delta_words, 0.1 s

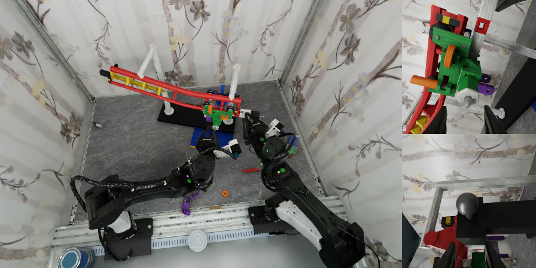R 159 658 454, -31 -4 95, -7 100 2, 32. L 24 670 401, 15 0 99, 28 96 -5, 41. Camera 961, -2 86 51, 100 2 0

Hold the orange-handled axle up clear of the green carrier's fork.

R right 7 down 10 near 22 tipnear 1 cw 1 tipright 2 open 1 L right 2 down 19 near 38 tipnear 5 cw 7 tipleft 2 open 1
